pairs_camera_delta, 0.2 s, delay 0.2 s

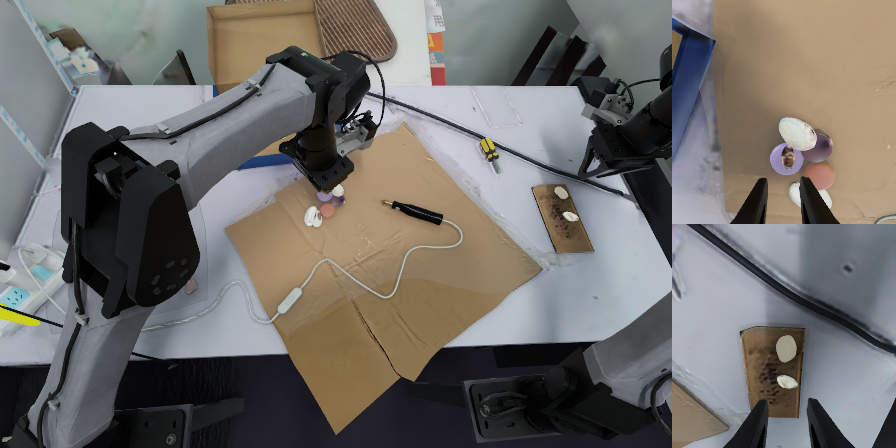R 464 -95 584, -3 42 91, 100 -6 6, 30. L -22 -77 605, 5 36 93, 64 71 -31, 25. Camera 564, 3 -43 -90

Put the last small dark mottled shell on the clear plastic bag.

R: position x=+0 y=+0 z=+0 grip=-1 | L: position x=+4 y=+5 z=+7 rotation rx=+0.3 ry=+0.1 rz=-0.9 grip=-1
